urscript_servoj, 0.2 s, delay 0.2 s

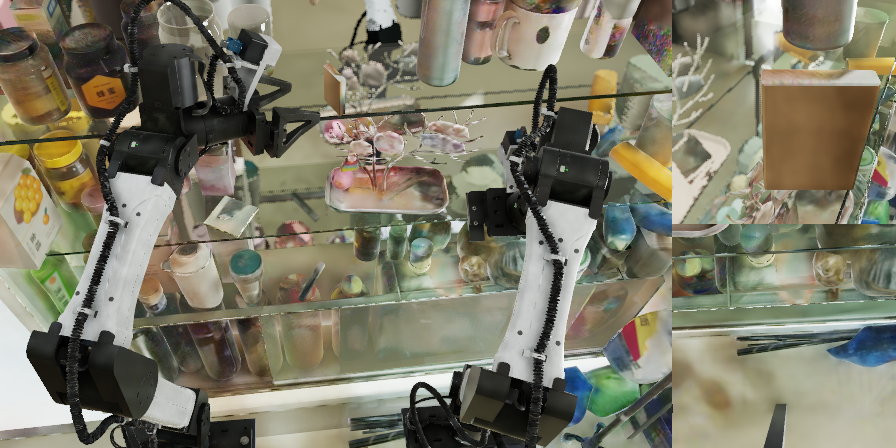R joints -22 63 91 -91 -11 -18, 194 -273 404, 48 1 -88, -1 -100 -2, 94. L joints -15 76 93 -32 47 10, 310 20 551, 45 -88 -18, -89 -46 3, 77. Camera -311 6 1058, 62 -4 -78, -7 -100 -1
servoj([-0.3844, 1.1024, 1.5889, -1.5931, -0.1902, -0.3213]) # right
rq_move(0) # right
servoj([-0.2615, 1.3224, 1.6169, -0.5574, 0.8221, 0.1668]) # left
rq_move(47) # left

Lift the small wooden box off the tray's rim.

servoj([-0.2577, 1.3134, 1.6312, -0.5347, 0.8414, 0.1542]) # left
rq_move(38) # left
